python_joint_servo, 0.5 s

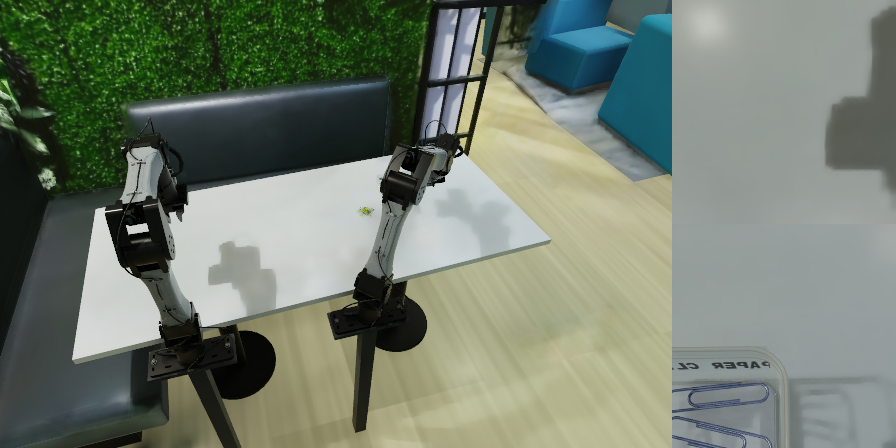R joints -46 116 89 -29 -27 -35, 408 -536 107, 67 -3 -74, -3 -100 1, 2. L joints -1 88 90 -83 0 -1, 293 225 211, 16 -1 -99, 0 -100 1, 27. Camera -618 23 963, 71 -19 -68, -25 -97 0
right.servo_j([-0.797, 2.032, 1.546, -0.506, -0.478, -0.619])
right.gripper.move(0.002)
left.servo_j([-0.019, 1.536, 1.567, -1.441, 0.005, -0.017])
left.gripper.move(0.027)

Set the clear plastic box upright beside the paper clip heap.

right.servo_j([-0.862, 2.312, 1.725, -0.460, -0.582, -0.734])
right.gripper.move(0.000)
left.gripper.move(0.028)
